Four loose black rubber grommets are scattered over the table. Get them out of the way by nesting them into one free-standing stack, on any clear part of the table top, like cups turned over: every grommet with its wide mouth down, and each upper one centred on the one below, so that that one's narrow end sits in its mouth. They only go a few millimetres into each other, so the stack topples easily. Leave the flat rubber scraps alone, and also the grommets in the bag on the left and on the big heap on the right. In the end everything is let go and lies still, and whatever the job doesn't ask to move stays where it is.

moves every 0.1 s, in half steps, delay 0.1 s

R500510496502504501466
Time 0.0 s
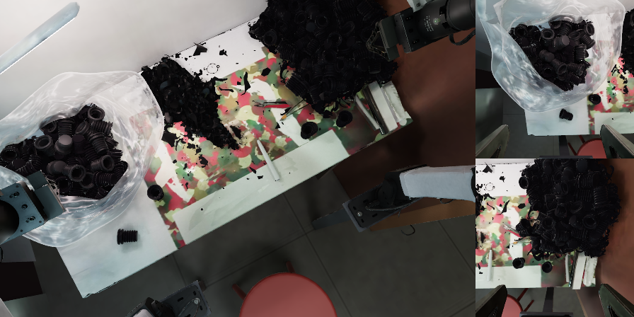C573 R577628351478589539589502545092 L421627271479588542589499546092

R499520493506506500466
R500532485514512503484
R499534476520518504500
R500554463526528506500
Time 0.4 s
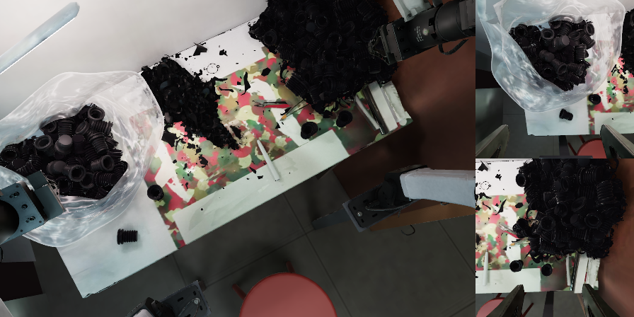C573 R576634350479588542590501544059 L421627271479588542589499546092

R501572460529536507500
R506598453531546508500
R510608452534554507500
R516612455536560508500
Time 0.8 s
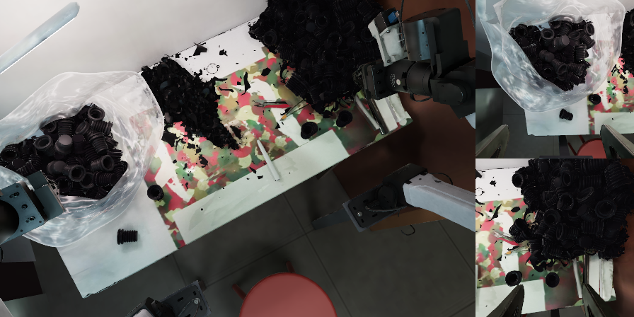C573 R573650342481579558594497535059 L421627271479588542589499546092

R523606464539564509500
R527588476540566512500
R528570483542564515500
R525548493543558517500
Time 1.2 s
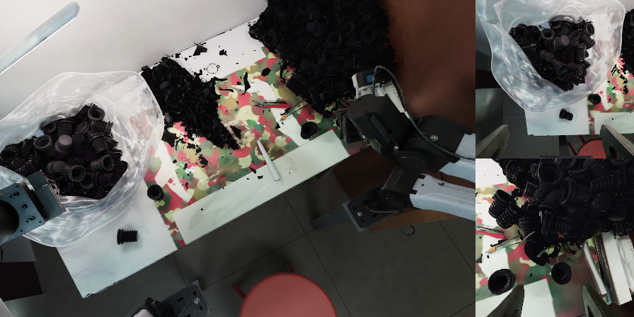C573 R571672332493570571598492518059 L421627271479588542589499546092

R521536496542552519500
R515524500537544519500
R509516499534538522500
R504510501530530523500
